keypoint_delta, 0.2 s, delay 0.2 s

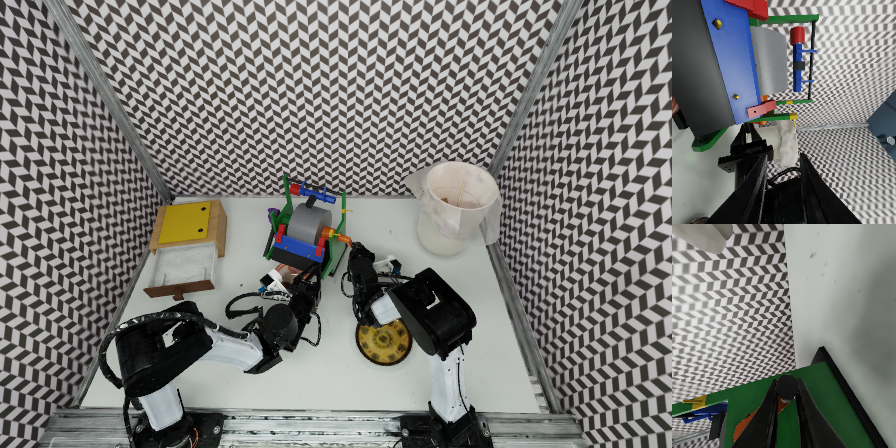R 55 797 558, -5 23 97, -11 97 -24, 17. L -58 706 427, 33 -5 94, 3 -100 -6, 34. Camera 887, -1 78 63, 100 1 0

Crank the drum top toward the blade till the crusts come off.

R505478513499499498501467509 L500500500500504500500495500
